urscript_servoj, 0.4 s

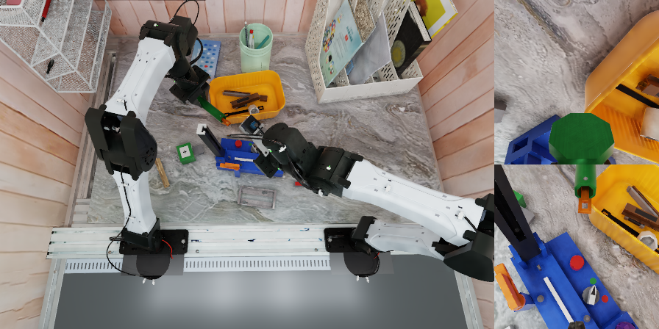R joints 58 76 58 -27 11 2, 231 -3 182, 53 49 -69, 74 -66 10, 0. L joints -15 125 120 -85 13 -60, 398 157 130, -5 -22 -97, 72 -69 12, 24. Camera -18 20 808, 30 1 -95, -1 -100 -1
servoj([1.0048, 1.3207, 1.0181, -0.4708, 0.1969, 0.0358]) # right
rq_move(255) # right
servoj([-0.2563, 2.1757, 2.1002, -1.4846, 0.2327, -1.0545]) # left
rq_move(188) # left

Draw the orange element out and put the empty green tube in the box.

servoj([1.0193, 1.2800, 0.9901, -0.4936, 0.2178, 0.0634]) # right
servoj([-0.2432, 2.1923, 2.1108, -1.5076, 0.2300, -1.0424]) # left
rq_move(220) # left
